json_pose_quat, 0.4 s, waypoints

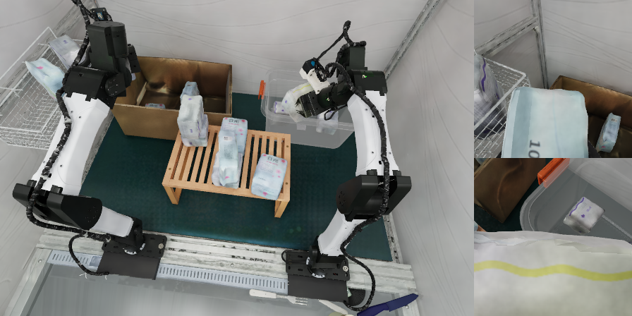R 415 -202 312, 48 39 -78, 62 -78 -1, 75. L 395 344 448, 83 46 -32, 47 -88 -5, 49. Camera -167 -34 879, 53 3 -85, 11 -99 3
{"right": {"position": [0.415, -0.202, 0.312], "rotation": [0.114, -0.893, -0.308, -0.309], "gripper": 0.075}, "left": {"position": [0.395, 0.344, 0.448], "rotation": [0.160, -0.793, -0.182, -0.560], "gripper": 0.049}}

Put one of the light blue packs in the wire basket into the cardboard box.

{"right": {"position": [0.528, -0.257, 0.262], "rotation": [0.050, -0.932, -0.099, -0.346], "gripper": 0.065}, "left": {"position": [0.519, 0.349, 0.346], "rotation": [0.103, -0.846, -0.133, -0.505], "gripper": 0.038}}
